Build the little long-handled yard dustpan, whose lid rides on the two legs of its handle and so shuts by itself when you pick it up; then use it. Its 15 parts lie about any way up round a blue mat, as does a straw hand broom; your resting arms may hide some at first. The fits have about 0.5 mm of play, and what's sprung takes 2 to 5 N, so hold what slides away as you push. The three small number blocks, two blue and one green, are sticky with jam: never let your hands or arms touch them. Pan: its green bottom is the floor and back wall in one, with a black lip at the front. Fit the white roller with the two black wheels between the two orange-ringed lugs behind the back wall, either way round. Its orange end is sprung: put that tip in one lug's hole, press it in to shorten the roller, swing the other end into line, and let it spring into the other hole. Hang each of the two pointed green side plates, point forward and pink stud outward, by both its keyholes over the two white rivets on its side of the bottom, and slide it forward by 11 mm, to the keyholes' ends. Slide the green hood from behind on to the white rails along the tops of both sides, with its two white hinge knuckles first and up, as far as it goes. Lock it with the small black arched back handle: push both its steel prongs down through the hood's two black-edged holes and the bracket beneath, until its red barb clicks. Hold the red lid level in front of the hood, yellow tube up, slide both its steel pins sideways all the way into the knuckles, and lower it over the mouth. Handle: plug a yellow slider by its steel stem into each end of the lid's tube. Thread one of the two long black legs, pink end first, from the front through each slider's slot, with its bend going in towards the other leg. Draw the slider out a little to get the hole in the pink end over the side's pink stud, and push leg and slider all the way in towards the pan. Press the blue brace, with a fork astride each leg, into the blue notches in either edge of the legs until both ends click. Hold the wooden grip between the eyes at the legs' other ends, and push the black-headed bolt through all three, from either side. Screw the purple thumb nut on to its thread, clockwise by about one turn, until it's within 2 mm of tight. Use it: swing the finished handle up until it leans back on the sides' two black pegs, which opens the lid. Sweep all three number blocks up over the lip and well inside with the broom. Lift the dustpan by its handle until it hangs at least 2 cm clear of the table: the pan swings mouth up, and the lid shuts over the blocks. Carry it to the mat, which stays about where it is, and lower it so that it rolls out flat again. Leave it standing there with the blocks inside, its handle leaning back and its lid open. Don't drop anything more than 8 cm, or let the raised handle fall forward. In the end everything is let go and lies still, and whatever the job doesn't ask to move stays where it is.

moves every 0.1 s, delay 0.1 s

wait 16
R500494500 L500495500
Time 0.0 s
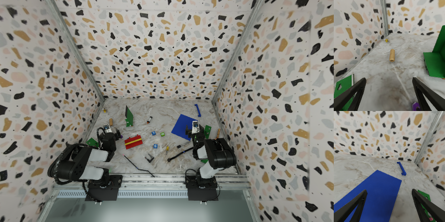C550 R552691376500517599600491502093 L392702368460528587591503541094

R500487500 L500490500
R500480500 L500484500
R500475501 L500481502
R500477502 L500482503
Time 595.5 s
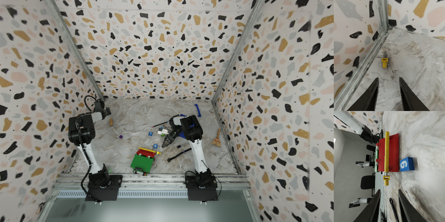C550 R498701334433529432507594533036 L365709420469561573591496542042

R501495497496501498500 L495507502
R501495496496500498500 L494508502
R501495496496500498500 L494508502502502500500
R501495497496500499500 L494508502
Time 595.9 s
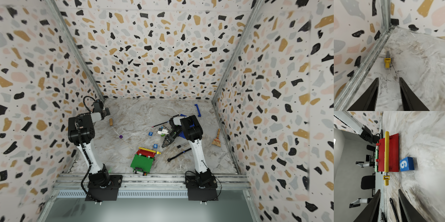C550 R498701334433529432508594533036 L363710419468561572590496543042

R501495497496500499500 L497507502
R501495496496500499500 L499505503502503501500
R501495496496500499500 L501504504502503501500
R501495497496500498500 L502503504502503501500
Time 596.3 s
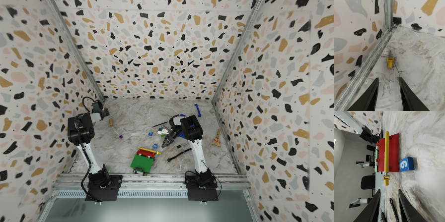C550 R498701334433529432508594533036 L361711418468562572590496544042

R501495497496500499500 L502503504502503501500
R501495496496500499500 L502503504502503501500
R501495496496500499500 L502503504502503501500
R501495497496500499500 L501503504502503501500
R501495496496500498500 L502503504502503501500
R501495497496500498500 L501502503
R501495497496500499500 L501501502
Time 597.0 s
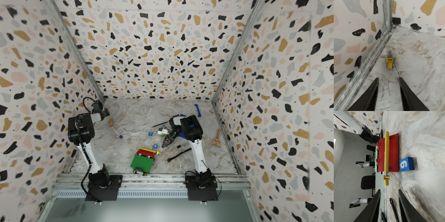C550 R498701334433529432508594533036 L361712419468561573590496543042

R501495497496500499500 L501501502
R501495496496500498500
R501495496496500499500
R501495497496500499500
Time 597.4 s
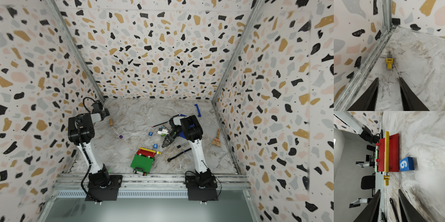C550 R498701334433529432508594533036 L362712419468560573590496542042

R501495497496500499500
R501495496496500498500
R501495496496500498500
R501495497496500499500
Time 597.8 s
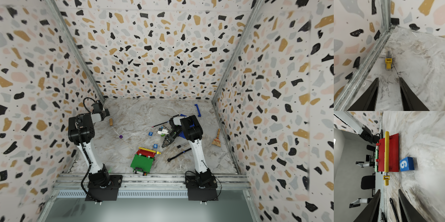C550 R498701334433529432508594533036 L362712420469560574591496541042

R501495497496500499500
R501495496496500498500 L496506505
R501495496496500498500 L494511510
R501495496496500499500 L493513512
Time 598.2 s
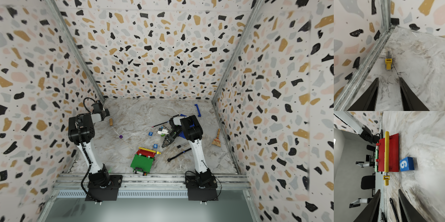C550 R498701334433529432508594533036 L362713420469560574591496541042

R502495497496500499500 L493505516
R501495497496500498500 L493494518504500501500
R501495496496500498500 L493489519505500501500
R501495497496500499500 L494489515504500501500
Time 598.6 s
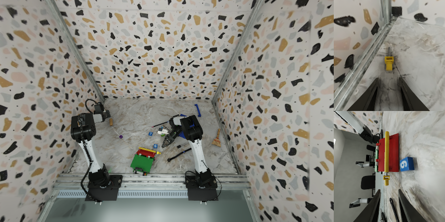C550 R498701334433529432508594533036 L361721421470563572591496542042

R501495497496500499500 L494493512503500501500
R501495497496500498500 L495494512
R501495496496500499500 L494494514
R501495496496500499500 L494496514
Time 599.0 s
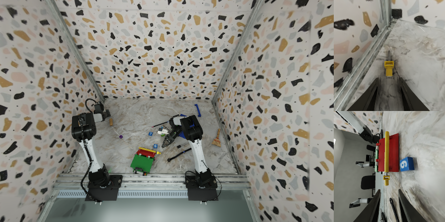C550 R498701334433529432508594533036 L359721424469561573591496541042

R501495497496500499500 L495496511
R501495496496500498500 L497496507
R501495496496500498500 L498496505
R501495497496500498500 L498496504
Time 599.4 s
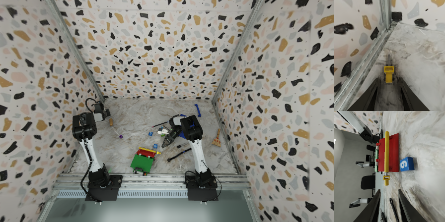C550 R498701334433529432508594533036 L359721426469560574591496541042

R501495497496500499500 L498496504
R501495497496500499500 L498496504
R501495497496500499500 L498496504
R501495496496500498500 L498497504
R501495496496500498500 L498496504
R501495497496500498500 L499497503
R502495497496500499500 L499497502
R501495497496500499500 L500497501
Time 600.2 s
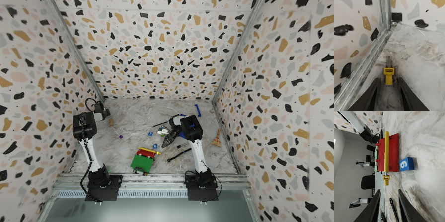C550 R498701334433529432508594533036 L358721427469560574591496541042

R501495496496500498500 L500497501
R501495496496500498500 L500497501
R501495497496500498500 L499496501
R501495497496500498500 L500497501
R502495497496500498500 L500497501
R501495497496500498500 L500497501
R501495497496500498500 L500497501
R501495496496500498500 L500497501
R501495497496500498500 L499497501
R501495497496500498500 L500497501
R501495497496500498500 L500497501
R501495497496500498500 L500498501
R501495496496500498500 L500498501
R501495497496500498500 L500498501
R502495497496501498500
R502495497496501498500
R502495496496500498500
R501495496496500499500
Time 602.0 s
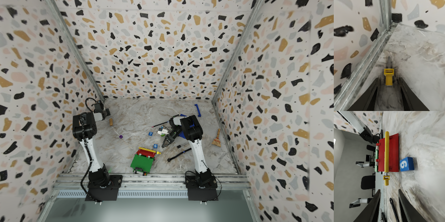C550 R498701334433529432508594533036 L358720427469560574591496541042

R501495496496500499500
R501495496496500499500
R502495496496500499500
R502495496496500499500
R501495496496500498500 L501495497
R501495496496500498500 L502490493
R501495496496500498500 L501492495
R502495497496501498500 L501494497
R502495497496501498500 L500494499
R502495497496500498500 L499495501
R501495496496500499500 L499495501
R501495496496500498500 L499495501
R501495496496500498500 L499495501
R502495497496500499500 L499496500
R502495497496501499500 L499496500
R502495497496500498500 L499496500
R501495496496500498500 L499496500
R501495496496500498500 L499496500
R501495496496500498500 L499496500
R502495497496501498500 L499496500
R502495497496501498500 L500496501
R502495497496500499500 L500496501
R501495496496500499500 L500496501
R501495496496500499500 L500497501
R501495496496500499500 L502493497
R502495496496500499500 L503489494
R502495497496500499500 L502491496
R501495496496500498500 L501494498
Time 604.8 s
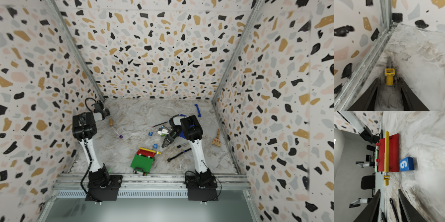C550 R498701334433529432508594533036 L358720427469560574591496542042

R501495496496500498500 L501498500
R501495496496500498500 L500501501
R502495497496501498500
R502495497496501498500
R502496497496500498500
R501495496496500498500
R501495496496500498500
R502495497496500498500
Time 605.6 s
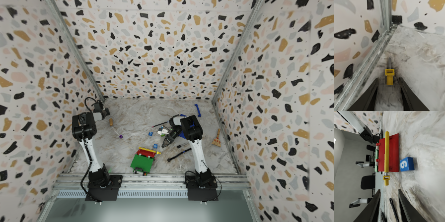C550 R498701334433529432508594533036 L358719427469560574591496542042

R502495497496501498500
R502495497496501498500 L500502500
R501495496496500498500
R501496496496500498500 L500502500
R501495496496500498500 L500503499
R502495497496501498500 L501503499
R502495497496501498500 L501503499
R502496497496500498500 L500503499500500500460
R501495496496500498500 L500503499500500500460
R501495496496500498500 L501503499500500500481
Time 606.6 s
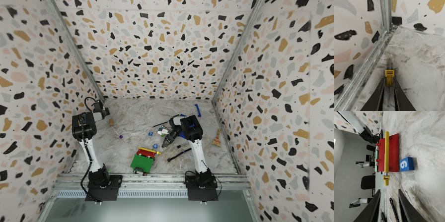C550 R498701334433529432508594533036 L358718427469559574591496542015

R502495496496500498500 L501503499500500500490
R502496497496500498500 L500503499500500500490
R502495497496500498500 L500503499500500500490
R501495497496500498500 L500503499
R501495496496500499500 L501503499
R502495496496500498500 L501503499
R502495497496500498500 L500503499
R502495497496500498500 L500503499
R501495496496500498500 L500503499
R501495496496500498500 L501503499
R502496496496500498500 L500503499
R502495497496501498500 L500503499
R505491497502497494516 L500495499
R508487496507493490516 L500488499
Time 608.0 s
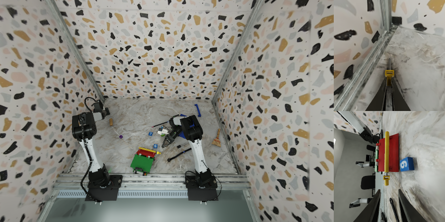C550 R498700334433529432508594533040 L358718427469559574591496542011

R511483498514491486508 L500481499
R513483502519491485500 L501474498
R513487506522492483500 L513473502500505501490
R512493511524493483500 L524474507502510503490
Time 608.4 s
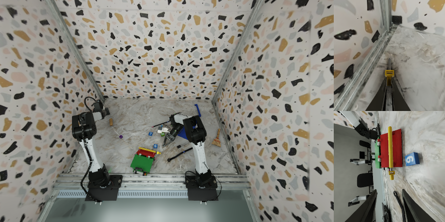C550 R500694332441543431516589542051 L358718427469561573591496541011

R511497517526495484500 L537474513504516505490
R509500522527497485500 L547476516505521506490
R505503524526499489500 L546477514505520506490
R503503529528500491500 L547478512506520507490
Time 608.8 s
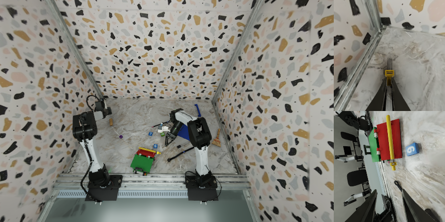C550 R504689331454561435528579554051 L366716430477561576595498530011

R501502535530501492500 L546478510507521507490
R499503537530501495500 L540478508507518507490
R497499541532503495500 L544477508508520507490
R497496543534504496500 L548475508509521507490
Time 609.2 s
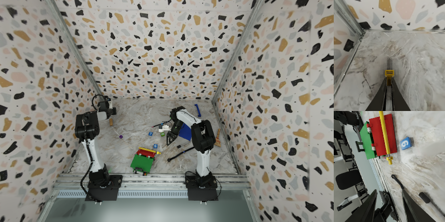C550 R507686331462573443537568563051 L379716432489559580599501512011

R495497543532504497500 L543475507509519507490
R494492547534505498500 L546474506509520507490
R493490550535507498500 L548474505510521507490
R491491550534507499500 L542475503509518506490
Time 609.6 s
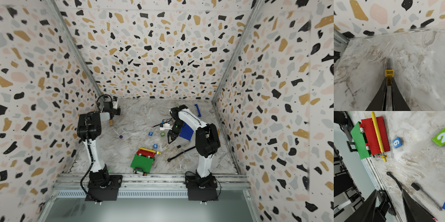C550 R509684333467583455543556571051 L390715434500556583600505497011

R490487550533507501500 L546475502510519507490
R490486550532507501500 L548474501511521507490
R489488548530506502500 L543475500510519506490
R488487547529506503500 L545474498511520506490
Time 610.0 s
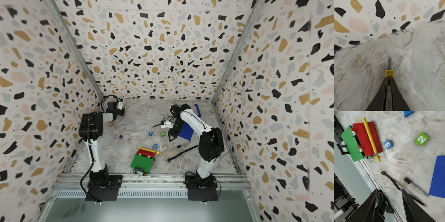C550 R511681336472591471551540576051 L404713435513553584597511477011

R487486546528506504500 L548473497512520507490
R486488545526505505500 L543475496512518506490
R484490544524503506500 L547474495513519506490
R483492542522502507500 L548473493513521506490
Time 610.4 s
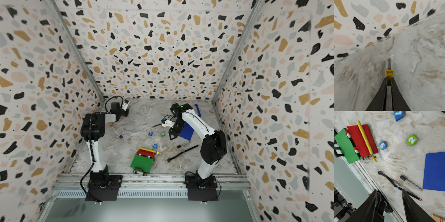C550 R513679338475594479555532577051 L416712435525550583591517462011

R482493541521502508500 L541473493512518505490
R481493540521501508500 L544472492513519505490
R481493540521501508500 L547472489514520506490
R482493540521501508500 L542474489513518505490
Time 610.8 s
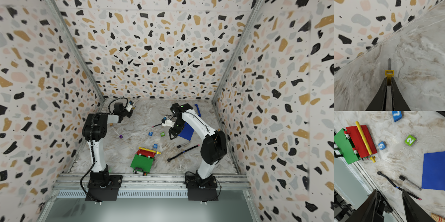C550 R513679339475595480556531577051 L428709433537546581583524449011

R482493539521501508500 L545474487514519505490
R482493539520501508500 L546473485515520505490
R482493539520501508500 L539474486514518504490
R482493539520501508500 L543473484514519504490
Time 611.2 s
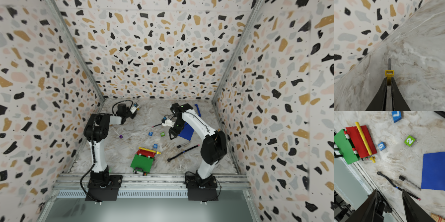C550 R513679339475595480556531577051 L441707430548542577572532438011

R482493539520501508500 L544472482515520505490
R482493539520501508500 L539474482514518504490
R482493539520501508500 L542474479515519504490
R482493537519501507500 L543475477516520503490
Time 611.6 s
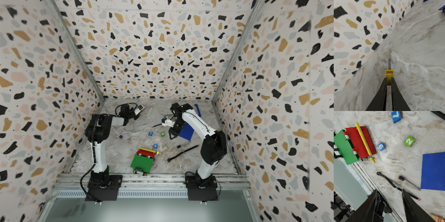C550 R512679340475595481556530577051 L452705426559538572559540430011

R483494534518501507500 L537476479514517503490
R485495530515500507500 L539475476515519503490
R486497527513500506500 L541474473517520503490
R487498526512500506500 L535475476515517502490
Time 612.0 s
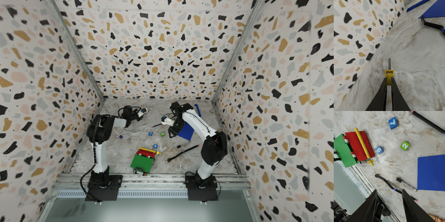C550 R512678342474596486556526578051 L463702420568534565546549426011

R487498526512500506500 L537476472516518502490
R487498526512500506500 L538475470517519502490
R487498526512500506500 L533476473515517501490
R487498526512500506500 L535476470516518501490
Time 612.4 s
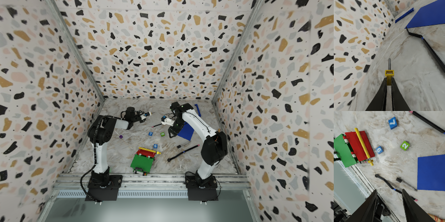C550 R512678342474596487556526578051 L474700413577530556532558425011

R488498524511500506500 L536476466517519501490
R489498521510500505500 L530478469515517501490
R491498517508500504500 L532478466516518500490
R492498515507500504500 L532477464518519500490
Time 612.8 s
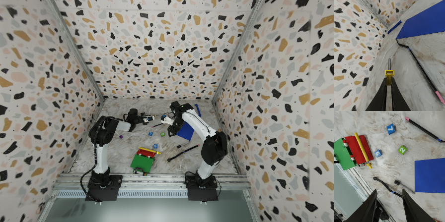C550 R510678344472596491556524579051 L484697405584526547520566428011

R493498514507500503500 L527480467515516500490
R493498514507500503500 L529479464516518499490
R493498514506500503500 L529478461518519499490
R493498513506500503500 L524480465516516499490
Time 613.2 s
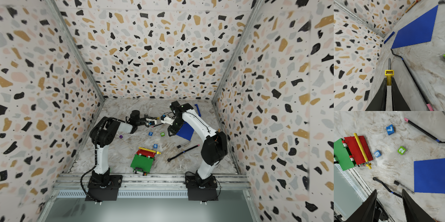C550 R510678345472596491556523580051 L491695398590523538510573433011

R492498513506500504500 L525480461516517499490
R493499513506500503500 L525480458517518498490
R493499513506500503500 L521481463515516498490
R493499513506500503500 L521482459516517498490
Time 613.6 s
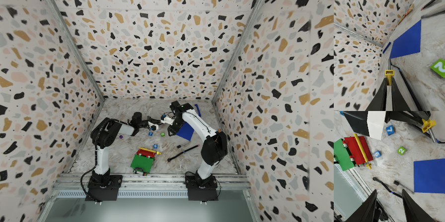C550 R510678345472596492556523580051 L500692387595518525499582443011

R493499513506500503500 L521482456517518498490
R493499513506500503500 L517483461515516498490
R493499511505500503500 L518483459515517497490
R495499508504500503500 L516484460515516496490
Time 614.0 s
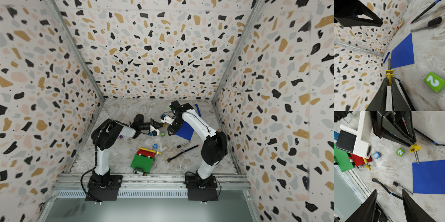C550 R510678346471596494556522580051 L506689376598515513492589454011

R497500505 L514486460514515497490
R498500503 L512487462513514497490
R498500501 L509486467512512497490
L507487471510511497490
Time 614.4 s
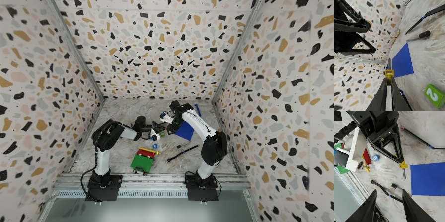C550 R509678348470595496555521581051 L510687367599512502489593466011

L506489474508509497490
L505491478507508498490
L504492479506507498490
L503492479505507498490
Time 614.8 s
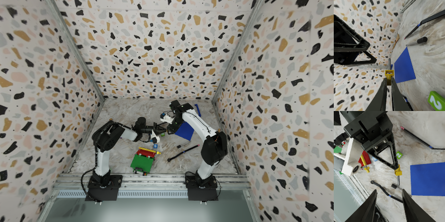C550 R509678348470595497555520581051 L512686362599511497489595472011

L503492479505507498490
L504492478505507498490
L503492480504506498490
R500502498 L502493483503505498490
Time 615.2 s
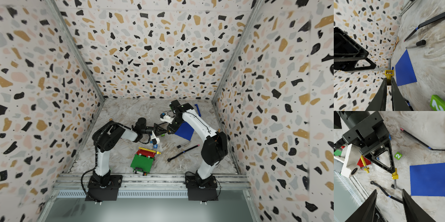C550 R509677348469595497555520581051 L513685359599510494489597477011

R500502498 L501493486502504499490
L500493488501503499490
L500494488
L500495488
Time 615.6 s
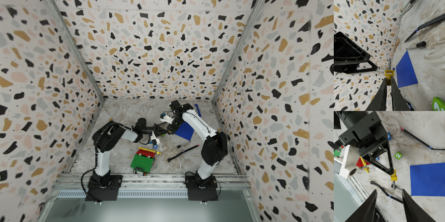C550 R509678348469595497555520581051 L513685358599509492489597479011

L500495488
L500495488
L500495488
L500495488
L501495490
L501496494
L500499498
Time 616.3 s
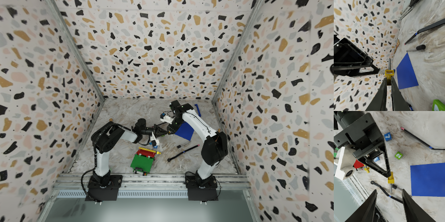C550 R509678348469595497555521581051 L513683355599509490489597480011

hold
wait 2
R500504501
R499508501
R498511502
